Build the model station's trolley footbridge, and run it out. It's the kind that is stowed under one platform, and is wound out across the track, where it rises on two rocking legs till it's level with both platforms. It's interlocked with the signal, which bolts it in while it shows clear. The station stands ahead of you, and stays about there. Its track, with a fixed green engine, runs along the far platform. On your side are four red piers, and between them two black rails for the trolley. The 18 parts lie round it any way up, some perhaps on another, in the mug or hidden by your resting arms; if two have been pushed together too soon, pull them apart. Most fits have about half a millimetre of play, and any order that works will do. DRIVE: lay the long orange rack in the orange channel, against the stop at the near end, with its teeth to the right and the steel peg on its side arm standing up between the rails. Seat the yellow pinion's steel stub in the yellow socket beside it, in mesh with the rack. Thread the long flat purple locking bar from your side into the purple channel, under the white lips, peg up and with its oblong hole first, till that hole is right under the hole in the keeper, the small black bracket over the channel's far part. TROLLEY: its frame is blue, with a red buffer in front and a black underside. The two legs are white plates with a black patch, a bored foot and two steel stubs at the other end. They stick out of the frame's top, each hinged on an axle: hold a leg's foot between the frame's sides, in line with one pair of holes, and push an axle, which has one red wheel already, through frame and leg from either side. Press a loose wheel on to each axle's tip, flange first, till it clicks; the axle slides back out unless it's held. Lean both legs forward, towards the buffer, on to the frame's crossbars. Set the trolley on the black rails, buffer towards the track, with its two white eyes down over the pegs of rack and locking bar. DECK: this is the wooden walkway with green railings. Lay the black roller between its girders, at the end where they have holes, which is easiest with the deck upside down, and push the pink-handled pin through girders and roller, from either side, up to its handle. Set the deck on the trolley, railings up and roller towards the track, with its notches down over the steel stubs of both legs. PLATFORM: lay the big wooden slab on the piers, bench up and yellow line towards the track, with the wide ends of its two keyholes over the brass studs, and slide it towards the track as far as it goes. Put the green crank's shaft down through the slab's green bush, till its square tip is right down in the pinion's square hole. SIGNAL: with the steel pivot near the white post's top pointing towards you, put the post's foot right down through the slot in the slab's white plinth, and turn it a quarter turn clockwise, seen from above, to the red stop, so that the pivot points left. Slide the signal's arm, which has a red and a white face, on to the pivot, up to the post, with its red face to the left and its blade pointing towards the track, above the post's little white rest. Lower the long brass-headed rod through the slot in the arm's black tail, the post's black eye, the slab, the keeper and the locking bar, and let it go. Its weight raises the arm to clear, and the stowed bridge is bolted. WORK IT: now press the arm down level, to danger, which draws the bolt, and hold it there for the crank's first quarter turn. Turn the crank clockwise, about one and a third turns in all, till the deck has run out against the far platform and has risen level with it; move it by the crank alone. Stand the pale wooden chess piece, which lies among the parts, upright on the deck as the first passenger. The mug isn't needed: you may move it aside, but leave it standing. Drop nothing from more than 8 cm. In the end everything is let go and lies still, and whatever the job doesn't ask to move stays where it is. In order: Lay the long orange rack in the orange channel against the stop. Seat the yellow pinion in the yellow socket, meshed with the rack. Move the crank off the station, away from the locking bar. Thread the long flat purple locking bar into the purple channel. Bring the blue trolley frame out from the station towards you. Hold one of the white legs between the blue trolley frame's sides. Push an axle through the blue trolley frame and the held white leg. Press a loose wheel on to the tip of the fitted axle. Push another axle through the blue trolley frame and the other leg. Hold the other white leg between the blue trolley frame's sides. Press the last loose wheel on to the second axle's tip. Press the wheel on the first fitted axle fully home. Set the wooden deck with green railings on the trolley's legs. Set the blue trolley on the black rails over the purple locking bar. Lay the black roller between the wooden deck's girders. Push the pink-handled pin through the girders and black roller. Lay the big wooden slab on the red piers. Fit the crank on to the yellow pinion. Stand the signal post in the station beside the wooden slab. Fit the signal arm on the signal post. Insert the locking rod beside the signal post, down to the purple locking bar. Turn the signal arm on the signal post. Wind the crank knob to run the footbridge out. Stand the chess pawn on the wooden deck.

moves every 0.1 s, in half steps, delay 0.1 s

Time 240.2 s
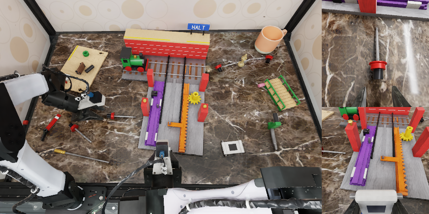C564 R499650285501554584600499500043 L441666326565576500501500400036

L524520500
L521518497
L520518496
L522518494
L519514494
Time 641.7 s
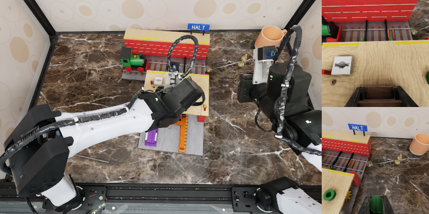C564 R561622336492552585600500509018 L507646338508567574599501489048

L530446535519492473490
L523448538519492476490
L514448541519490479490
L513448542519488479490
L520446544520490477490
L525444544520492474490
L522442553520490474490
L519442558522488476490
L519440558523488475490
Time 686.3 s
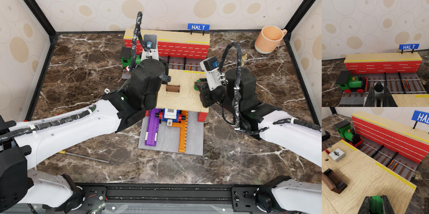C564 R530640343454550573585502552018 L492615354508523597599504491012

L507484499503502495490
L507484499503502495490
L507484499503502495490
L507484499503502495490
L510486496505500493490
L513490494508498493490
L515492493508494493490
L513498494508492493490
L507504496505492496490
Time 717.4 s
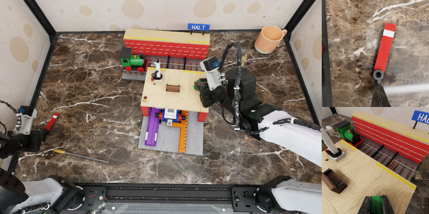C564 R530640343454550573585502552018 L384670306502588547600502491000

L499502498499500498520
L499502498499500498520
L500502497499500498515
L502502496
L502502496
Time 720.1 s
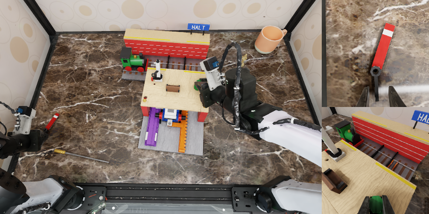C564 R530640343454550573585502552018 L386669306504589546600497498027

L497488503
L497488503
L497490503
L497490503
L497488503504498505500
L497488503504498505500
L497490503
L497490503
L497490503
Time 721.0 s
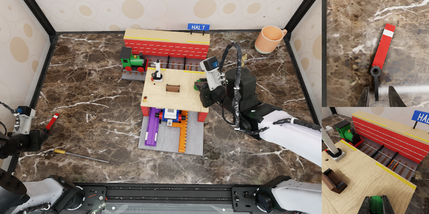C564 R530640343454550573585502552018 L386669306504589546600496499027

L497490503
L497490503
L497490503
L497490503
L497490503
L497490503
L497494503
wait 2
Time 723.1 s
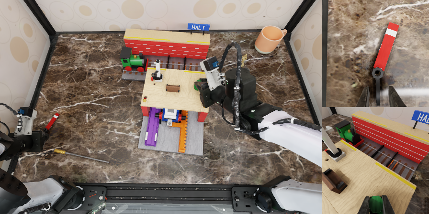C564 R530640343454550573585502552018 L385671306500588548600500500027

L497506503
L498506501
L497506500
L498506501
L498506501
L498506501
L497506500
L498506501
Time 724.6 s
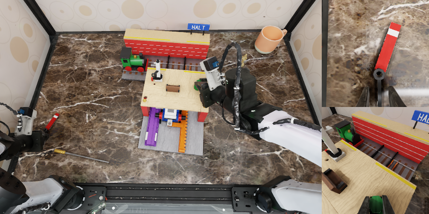C564 R530640343454550573585502552018 L385672306499588548600500500025

L498502501501500502488
L499502498500500500488
L500502497500500500490
L500502497500500500493
L500502497500500500495
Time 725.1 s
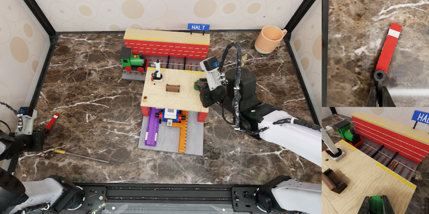C564 R530640343454550573585502552018 L385672307499588548600501500005

L500502497500500500495
L500502497500500500495
hold
L500502497500500500504
hold
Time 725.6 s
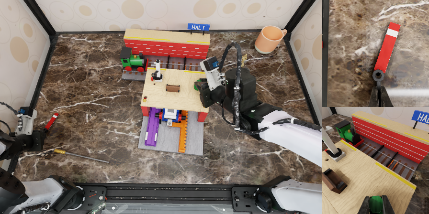C564 R530640343454550573585502552018 L384672307499588548600501500004

hold
L503502497
L503502497
L503502497
L503500497
L503502497
L503502497
L503502497
L504502499
L504502499
L503502497
L503502497
L503500497
L503500497
L503502497
L503500497
L503502497
L503502497
L504502499
L504502499
L503502497
L503502497
L503502497
R500500500500500500516 L503492497
R500500500500500500516 L503482497
R500500500500500500514 L506460500500500497500
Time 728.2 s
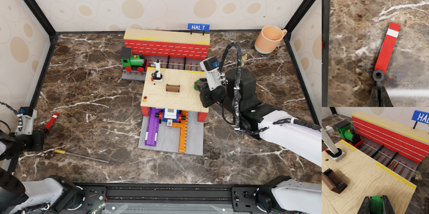C564 R530640343454550573585502552032 L385672307499588548600501500005

L505440506502498496500
R502490499 L511426531511494491500
R503482497 L520424551518488484500
R503462495 L542432564525486473500
R503438492 L552436572529484467500
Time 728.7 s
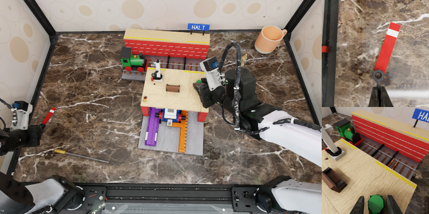C564 R530641342454552572585502552033 L388663311502586551600496503005

R503434495 L540442561528484471500
R495436494506498500500 L539436564528486468500
R486448491504496502500 L542430570529486467500
R485460492 L535432565529488472500
R462456490512494505500 L538428562528490471500
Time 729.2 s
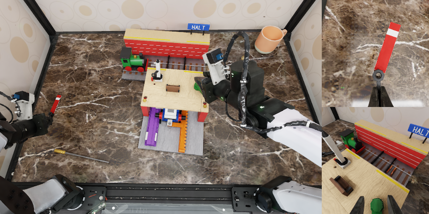C564 R529630342453549573585502553033 L398658320514579560596475510005

R440452491521490509500 L540426558526490469500
R430452492525490510500 L543426558525494471500
R427468492529490515500 L546424556525494468500
R428488491529492518500 L549422553525496468500
R429504485527492519500 L549422550524496466500
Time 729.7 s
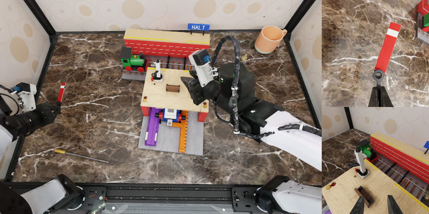C564 R514625338442537572578500563033 L406651326525570567589456513005

R438516480526494520500 L557416551521498463500
R446514478528496523500 L563412551520500459500
R464502486526500520500 L551420543519500467500
R482490494521502519500 L553424549518502466500
R494476505517504517500 L557426556515504463500
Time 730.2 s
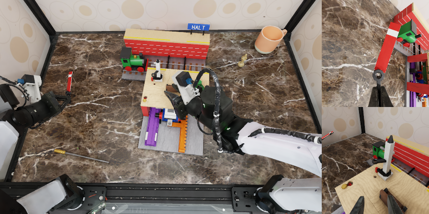C564 R504634333435527571573499568033 L417644332538560570577437512005

R500478506513506512500 L552430553515504466500
R503490503507504508500 L554434559511506464500
R503498500504504505500 L558436561510506462500
R504502499 L555440558511508467500
R504504499 L561438555510510465500
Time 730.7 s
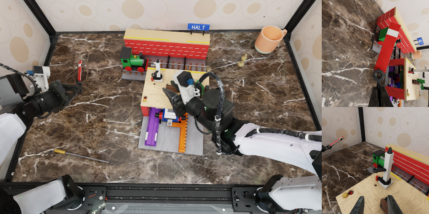C564 R503631334434519573574499567033 L429639340553550568561421510005

R504506499 L567436556507510462500
R504506499 L559438550507510468500
R504506499 L566438546505512466500
R504506499 L569438543503514463500
R504506499 L562442538504514468500
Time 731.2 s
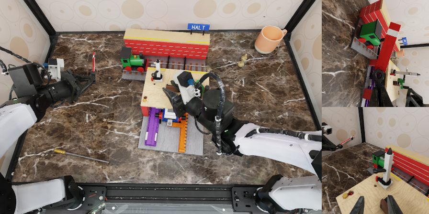C564 R503631334434519573574499567033 L442635347566541563544411512005

R504506499 L570444535501516467500
R504506499 L577442531500516466500
R503506500 L569444528502516472500
L572446522498518470500
L576444521497520469500
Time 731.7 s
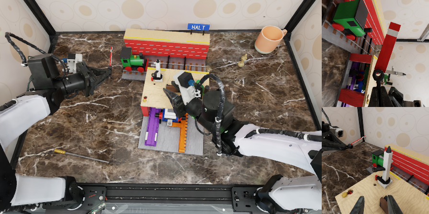C564 R504632334435519573575499566033 L455633350578533553528405517005

L568448518498518473500
L573450511495520473500
L568452508496518474500
L566452509497518476500
L561458506499516480500
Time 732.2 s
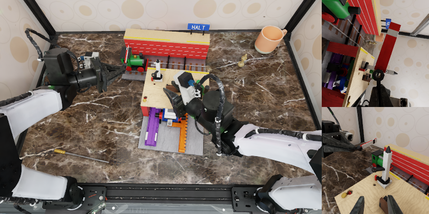C564 R504632334435519574575499566033 L469631351588525541515404525005

L548462506501512483500
L541464507504510486500
L532466507506508489500
L528470508509506492500
L525472507510506494500
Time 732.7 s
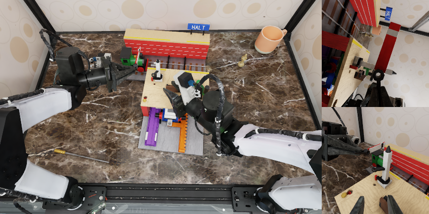C564 R504632334435519574575499566033 L476630350591521536510405530005

L522478507512504495500
L521482509510502496500
L519482507511502498500
L519486507511500498500
L515486508510500499500
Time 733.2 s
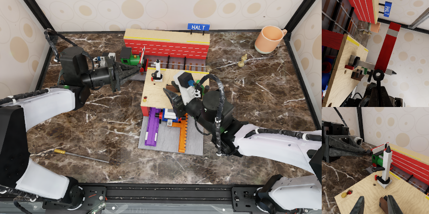C564 R504632334435519574575499566033 L479629350592519534509405528005

L508488509509500498500
L505488509507498499500
L504488510507498499500
L502486509507498499500
L504486507509500498500
L504486507509500498500
L504486507509500498500
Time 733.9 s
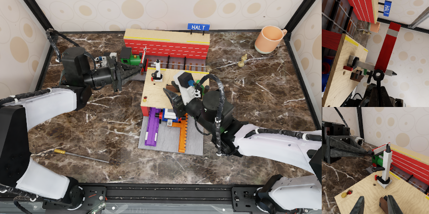C564 R504632334435519574575499566033 L480629350592519534509404528005

L504488507507500499500
L504490507507500499500
L502490506507500499500
L504488505507500499500
L504488505507500499500
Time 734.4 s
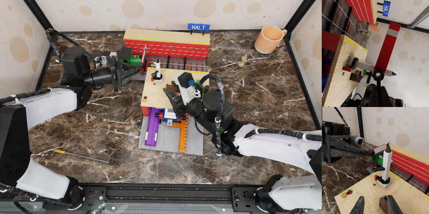C564 R504632334435519574575499566033 L480629350592518535509404527005

L504490505
L504490505
L504490505
L504492505
L504492505
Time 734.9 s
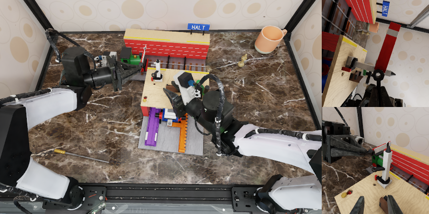C564 R504632334435519574575499566033 L480629350592518535509404526005

L504492505
L503492503
L503492503
L503492503
L503492503
L503494503
L503494503
L501494504
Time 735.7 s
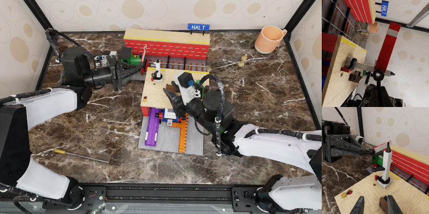C564 R504632334435519574575499566033 L480629350592517535509404525005

L501496504
L501496504
L506494500
L511494498502496499500
L511494498
L510494496503496497500
L510492496505496496500
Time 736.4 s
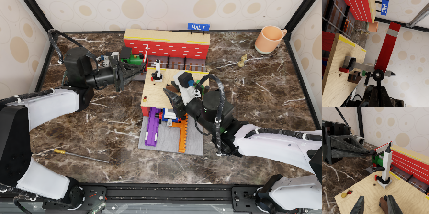C564 R504632334435519574575499566033 L482629350592517535508404526005

L506490498506496498500
L510490496506496498500
L511488498506496498500
L509488498
L510488499
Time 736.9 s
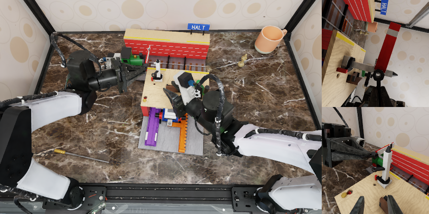C564 R504632334435519574575499566033 L484629349592516536507403525005

L510488499
L510490499
L504492499
L500492500
L498492501
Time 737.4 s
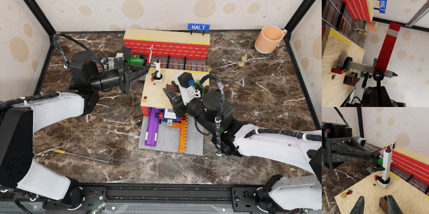C564 R504632334435519574575499566033 L486629349592515537506403524005

L498492501
L497492500
L497492500
L499492498
L499492498
L497492500
L499492498
L499492498
L497492500
L499492498
L499492498
L499492498
L498492501
L498492501
L500492500
L500492500
L499492498
L499492498
L499492498
L500492500
L499492498
L499492498
L499490498
L499488498
L502486499
L503486497
L503486497
L502486499
L499486498
L499484498
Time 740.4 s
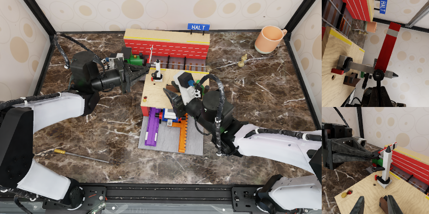C564 R504632334435519574575499566033 L486629349591516537506403524005

L499486498
L499484498
L499486498
L499486498
L499486498
L499486498
L499484498
L499486498
L499488498
L500492500
L500494500
L500494500
L500494500
L500494500
L500494500
L500494500
L500494500
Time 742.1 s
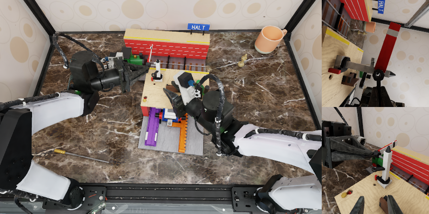C564 R504632334435519574575499566033 L486627349591515538506403523005

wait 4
L501500502
L501502502
L504504502
L506504500
L504504502
L503502503
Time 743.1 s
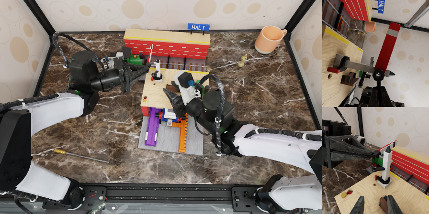C564 R504632334435519574575499566033 L487627348591515538506403524005

L500502503
L501502502
L501504502
L501504502
L501502502
L501504502
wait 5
L501504502
L501504502
L501506502
L501508502
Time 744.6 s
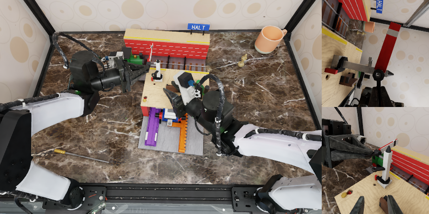C564 R504632334435519574575499566033 L487627348591514538506403522005

L500508500
L500508500
L500508500
L500508500
L500508500
L500508500
L500508500
L500508500
L501512502
L503514500496500501500
L503510500
L504504499
L503500500
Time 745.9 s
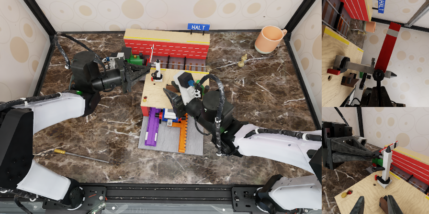C564 R504632334435519574575499566033 L487628349591515538506403523005

L503498500
hold
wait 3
L506498498
L511498498
L516498497
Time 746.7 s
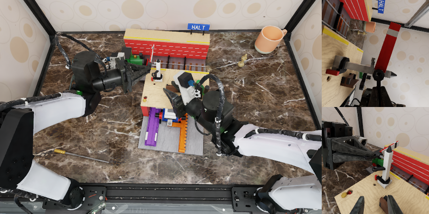C564 R504632334435519574575499566033 L488628349591515538506403523005

L519498494
L517498498
L514498501
L508498503
L503498503
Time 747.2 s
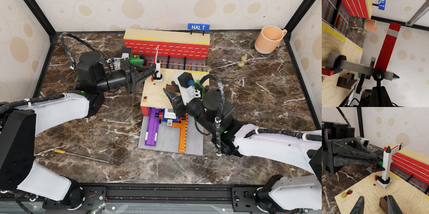C564 R504632334435519574575499566033 L492628348591515538507403524005

hold
hold
L498498501502500499514
L498498501502500499505
L498498501502500499508
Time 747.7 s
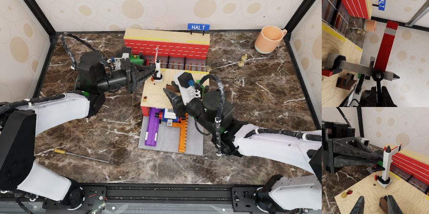C564 R504632334435519574575499566033 L492628348591515538506403524014

L498496501
L498494501503500500513
L498494501503500500509
L498494501503500500505
L498494501
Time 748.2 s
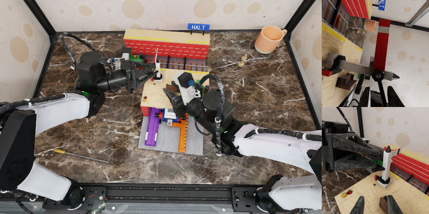C564 R504632334435519574575499566033 L492628348591515538506403524024

L490492498
L483492496
L468488488
L456484480
L444476475
L442472473
L439482479498498504500
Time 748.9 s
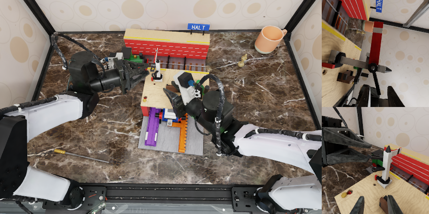C564 R504632334435519574575499566033 L485624346591514539505403523024

L434494485494492508500
L424518495488484513500
L416534501484478519500
L428540502484478519500
L423544500483476520506
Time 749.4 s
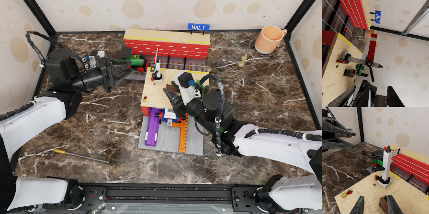C564 R504632334435519574575499566033 L471623347585521548508404528024

L419546499481474521506
L424540497484474522500
L418540491483474523500
L416542486483474523500
L420538484483476520500
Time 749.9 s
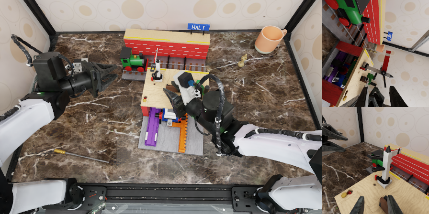C564 R504632334435519574575499566033 L457630348573536558514409539030

L418538476481476521500
L420542466478478524500
L425540465480480523500
L425540456477480522500
L424540449474480522500
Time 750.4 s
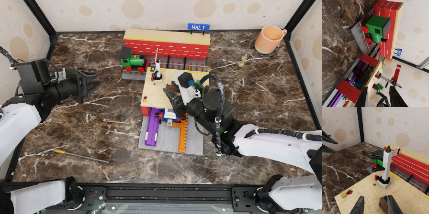C564 R504632334435519574575499566033 L443636344559551563518416551030

L427538447474482522500
L429538440471484522500
L432538434470484521500
L438534435472486519500
L437538433467486520500
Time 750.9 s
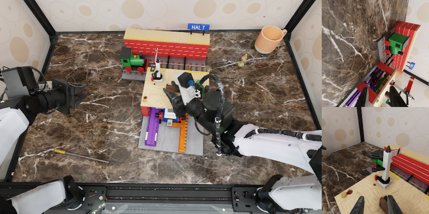C564 R504632334435519574575499566033 L429642335544567560520427566030

L434542433465488520500
L445538442468490518500
L443542438463490516500
L444550432458492515500
L450544440462492512500
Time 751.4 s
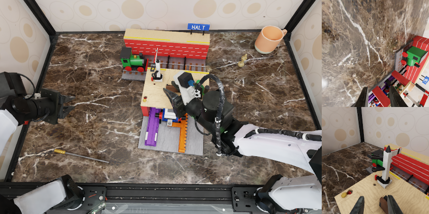C564 R504632334435519574575499566033 L418648326531580550521442579030

L453542430460494511500
L453540422455496510500
L460532429460496508500
L460532418456498507500
L464530407451500505500
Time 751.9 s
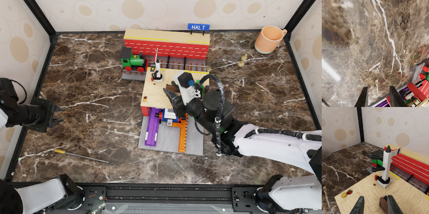C564 R504632334435519574575499566033 L409653317523591534520461590030

L471524414457500503500
L476520412457502500500
L484514411458502497500
L485512412458502497500
L491510426465502496500
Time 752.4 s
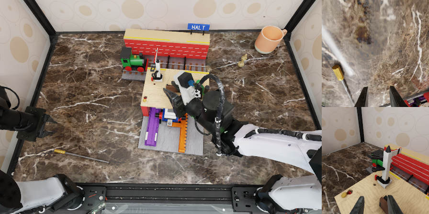C564 R504632334435519574575499566033 L401656306520597516519480596030

L498508430469504495500
L502508435471504494500
L503508439472504492500
L504506446475502493500
L504504449478502493500
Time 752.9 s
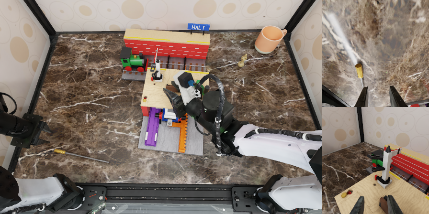C564 R504632334435519574575499566033 L399658299520598504521492597030

L505502454479500494500
L507506457481500493500
L511510458481500493500
L513512463482500492500
L514510464485500492500
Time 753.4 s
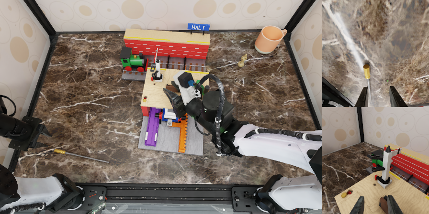C564 R504632334435519574575499566033 L398659297520598500522495598030

L515508466485500492500
L515506466486500491500
L515506466486500491500
L515506466486500491500
L517506467486500491500
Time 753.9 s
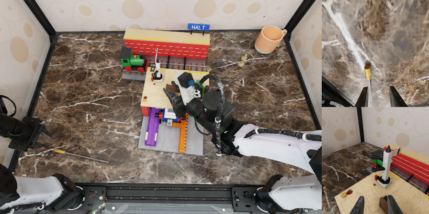C564 R504632334435519574575499566033 L398659297520598500522496597030

L517506467486498491500
L516506470488498492500
L513504473489500494500
L513504473489500494500
L513502475489500494500
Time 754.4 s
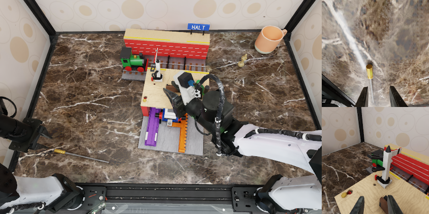C564 R504632334435519574575499566033 L399660296521598498522497597030

L513502475489498494500
L513502475489498494500
L513502475489498494500
L513502475489498494500
L513502475489498494500
L511502480490498495500
L508502485493498495500
L503502492
L503502495
